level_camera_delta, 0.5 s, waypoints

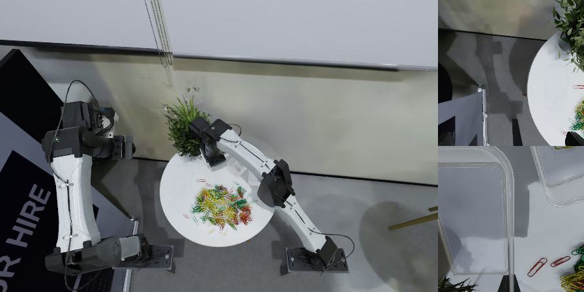R -44 838 462, -8 99 13, 42 16 -89, 2. L -327 617 383, 2 88 47, 100 -2 0, 92. Camera 924, -2 84 54, 100 2 0

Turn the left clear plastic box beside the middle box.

R500520500498501498499 L500500500500500500500
